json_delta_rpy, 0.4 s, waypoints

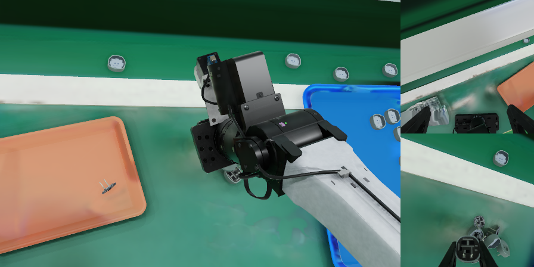R 290 -128 71, 39 6 -92, 57 -80 19, 28. L 189 353 302, 47 -1 -88, 0 -100 1, 94. Camera 0 1 705, 40 -15 -90, 25 -93 26

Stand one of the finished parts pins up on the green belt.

{"right": {"position": {"x": 61.9, "y": 30.1, "z": 24.8}, "rotation": {"roll": 17.4, "pitch": -18.5, "yaw": -8.5}, "grip": 0.18}, "left": {"position": {"x": 0.0, "y": -0.1, "z": 0.1}}}
